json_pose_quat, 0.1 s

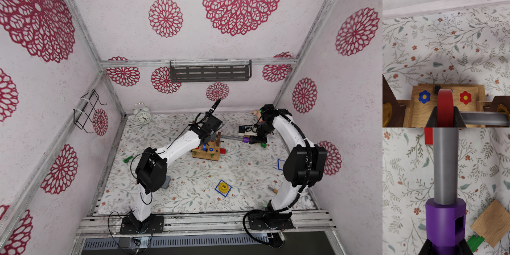R 369 -277 161, 14 23 -96, 97 -21 9, 22. L 421 -27 187, 69 -13 -71, -19 -98 -1, 14. Camera -133 65 891, 64 -1 -77, -3 -100 -1
{"right": {"position": [0.369, -0.277, 0.161], "rotation": [0.043, -0.767, -0.628, -0.127], "gripper": 0.022}, "left": {"position": [0.421, -0.027, 0.187], "rotation": [0.032, 0.920, -0.091, 0.380], "gripper": 0.014}}

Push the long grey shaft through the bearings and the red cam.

{"right": {"position": [0.373, -0.266, 0.161], "rotation": [0.049, -0.764, -0.630, -0.130], "gripper": 0.000}, "left": {"rotation": [0.032, 0.920, -0.091, 0.379], "gripper": 0.000}}
